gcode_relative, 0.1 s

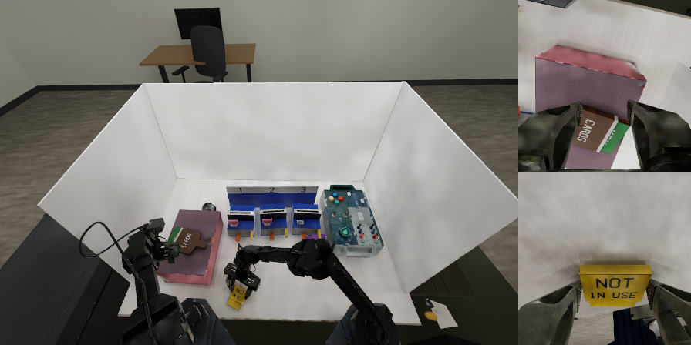R 141 156 18, -39 16 -91, -43 -90 3, 60. L 179 406 228, 9 2 -100, -19 98 0, 49. Camera -123 36 1010, 69 4 -72, 3 -100 -3

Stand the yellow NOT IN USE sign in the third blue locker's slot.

T1 G91 G1 X0.2 Y0.2 Z2.1 A0.3 B0.0 C0.1 S47.7
T2 G91 G1 X0.0 Y0.0 Z0.0 A0.0 B0.0 C0.0 S49.6
